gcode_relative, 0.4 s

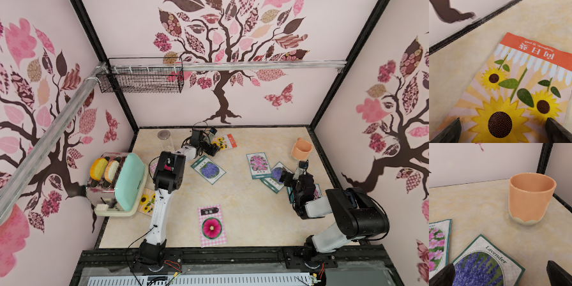R 363 -322 79, 94 -17 -30, -19 -98 -3, 94. L 594 71 16, 59 -57 -58, -71 -71 -2, 85. Camera -129 73 881, 65 -1 -76, -2 -100 -1

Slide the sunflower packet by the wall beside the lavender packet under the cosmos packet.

T2 G91 G1 X-31.0 Y-22.5 Z1.1 A0.4 B-0.5 C15.2 S84.7
